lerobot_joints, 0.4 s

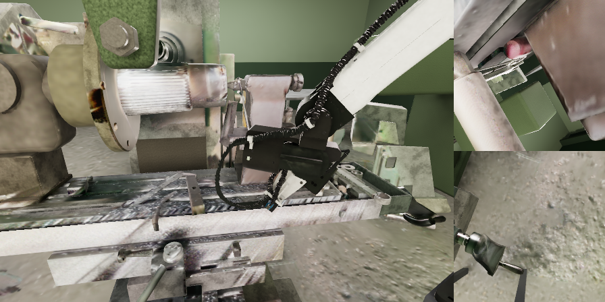R joints -12 77 98 -84 -6 -12, 274 -271 313, 46 0 -89, 2 -100 1, 94. L joints 44 99 53 -40 65 -61, 310 315 106, 65 -64 -42, 75 44 49, 66. Camera -35 693 320, 83 -44 -35, -47 -88 0
{"right_j1.pos": -11.9, "right_j2.pos": 76.9, "right_j3.pos": 98.0, "right_j4.pos": -84.1, "right_j5.pos": -5.6, "right_j6.pos": -11.9, "right_grip.pos": 100, "left_j1.pos": 43.7, "left_j2.pos": 98.9, "left_j3.pos": 52.6, "left_j4.pos": -39.7, "left_j5.pos": 65.0, "left_j6.pos": -61.5, "left_grip.pos": 70}

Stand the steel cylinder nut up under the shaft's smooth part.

{"right_j1.pos": -11.9, "right_j2.pos": 76.9, "right_j3.pos": 98.0, "right_j4.pos": -84.1, "right_j5.pos": -5.6, "right_j6.pos": -11.9, "right_grip.pos": 100, "left_j1.pos": 44.8, "left_j2.pos": 89.3, "left_j3.pos": 42.2, "left_j4.pos": -32.4, "left_j5.pos": 71.7, "left_j6.pos": -84.8, "left_grip.pos": 76}
